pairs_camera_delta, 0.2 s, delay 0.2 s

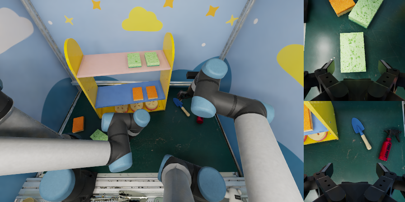R 205 -7 671, -2 36 93, 100 1 2, 85. L -163 231 726, -42 56 71, 3 -77 63, 85. Camera 800, 2 -63 -78

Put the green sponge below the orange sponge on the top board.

R: position x=+4 y=-2 z=-4 rotation rx=-0.1 ry=+0.1 rz=+0.2 grip=+1 | L: position x=+1 y=+21 z=+13 rotation rx=+0.0 ry=-2.8 rz=-1.0
